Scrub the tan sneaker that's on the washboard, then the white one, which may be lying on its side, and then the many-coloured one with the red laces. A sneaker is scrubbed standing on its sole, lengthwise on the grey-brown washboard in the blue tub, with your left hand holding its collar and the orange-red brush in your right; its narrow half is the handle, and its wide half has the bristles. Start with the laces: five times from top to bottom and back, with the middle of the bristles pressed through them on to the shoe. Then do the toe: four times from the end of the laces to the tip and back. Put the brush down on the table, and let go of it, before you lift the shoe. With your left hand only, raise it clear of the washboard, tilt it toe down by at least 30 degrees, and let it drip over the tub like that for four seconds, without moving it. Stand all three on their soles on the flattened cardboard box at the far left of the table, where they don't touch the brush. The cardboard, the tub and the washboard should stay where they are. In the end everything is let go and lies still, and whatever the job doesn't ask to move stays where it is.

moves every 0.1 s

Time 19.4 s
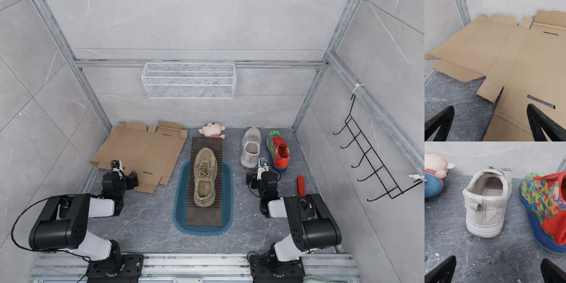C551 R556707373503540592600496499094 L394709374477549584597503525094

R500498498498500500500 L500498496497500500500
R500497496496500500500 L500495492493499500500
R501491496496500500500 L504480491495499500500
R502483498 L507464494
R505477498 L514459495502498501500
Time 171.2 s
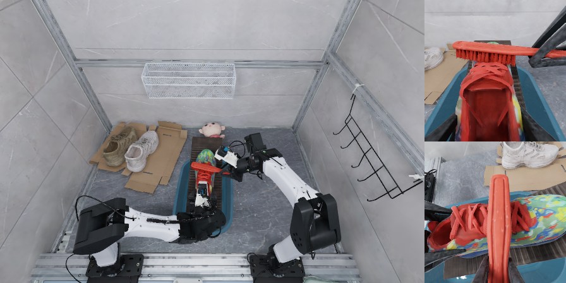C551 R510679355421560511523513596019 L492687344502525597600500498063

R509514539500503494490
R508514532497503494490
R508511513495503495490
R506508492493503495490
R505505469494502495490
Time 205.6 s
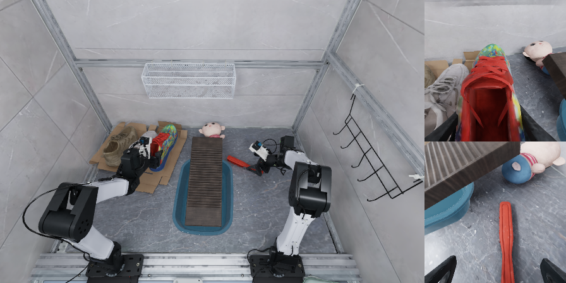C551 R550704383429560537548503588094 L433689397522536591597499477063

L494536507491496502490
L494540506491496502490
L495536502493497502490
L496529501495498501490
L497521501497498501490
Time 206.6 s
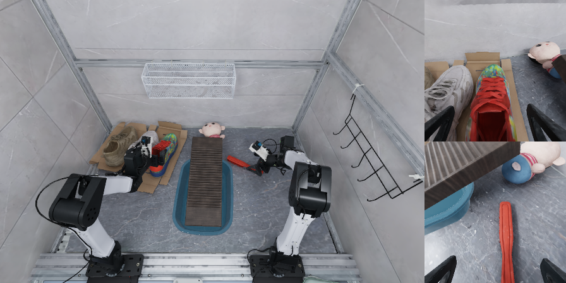C551 R550704383429560537548503588094 L432692401520533592598499479094

L496540488487498502500
L496544487485499502500
L496544487485499502500
L496538482484499503500
L495529478484499503500
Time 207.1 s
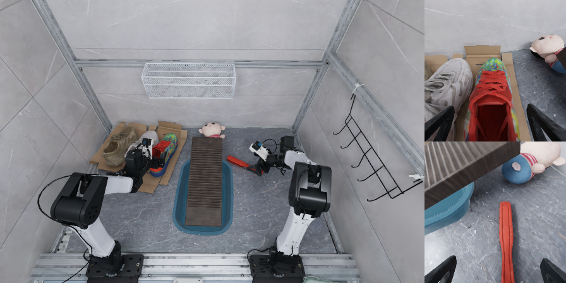C551 R550704383429560537548503588094 L432698399518540590598499480094

L495508477487499502500
L495486477492500501500
L495471477495500501500
L495470476496500501500
L495474476495500501500
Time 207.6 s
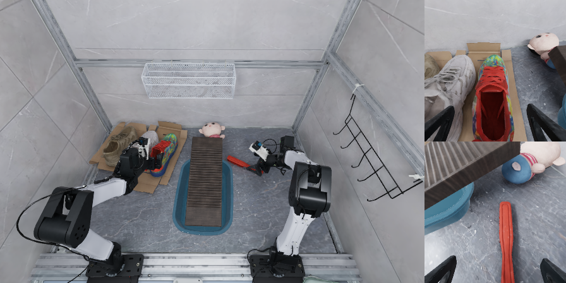C551 R550704383429560537548503588094 L430690394518544588598499481094

L495475478495500501500
L496474483497500500500
L497471488500500500500
L498478494
L498487496
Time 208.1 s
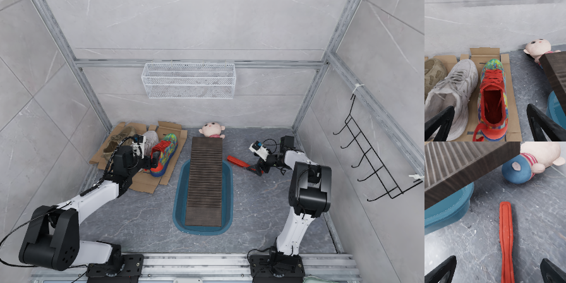C551 R550704383429560537548503588094 L429680388518543588598499481094

L499493498
L499495498
L500493498
L500492499
L500491499
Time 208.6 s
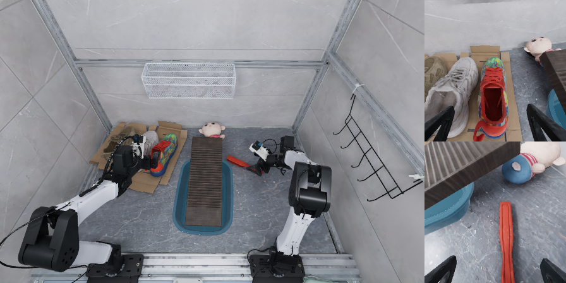C551 R550704383429560537548503588094 L429681388517545587598499481094

L500492500
L500496500
hold
hold
hold
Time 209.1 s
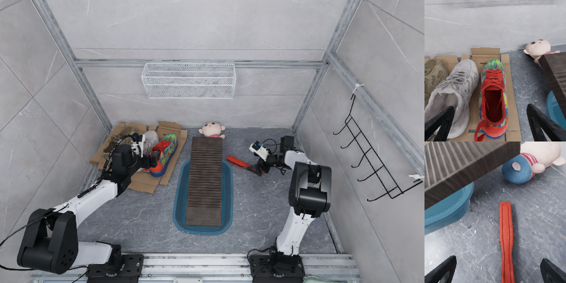C551 R550704383429560537548503588094 L429679388517544588598499481094

hold
hold
hold
hold
hold
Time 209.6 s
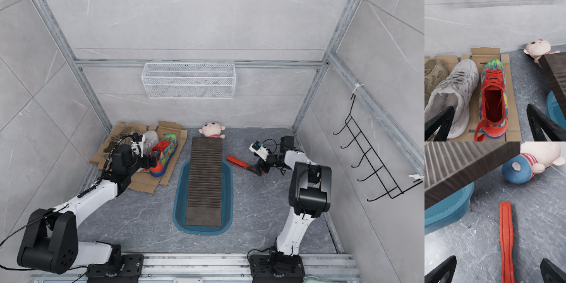C551 R550704383429560537548503588094 L429679388517544588598499481094

hold
hold
hold
hold
hold
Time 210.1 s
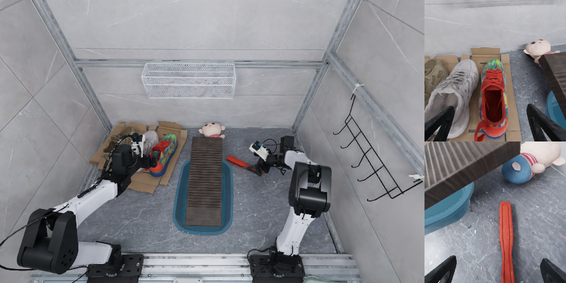C551 R550704383429560537548503588094 L429679388517544588598499481094

done
